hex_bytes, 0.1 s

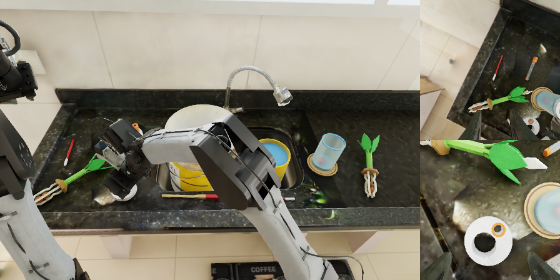R -228 632 448, -45 86 23, 46 0 89, 88. L -450 402 524, -23 88 43, 88 0 47, 34. Camera 702, 3 71 70, 100 -4 0

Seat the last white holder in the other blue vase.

7ED7FC83E800800800093800800800800800800A1C
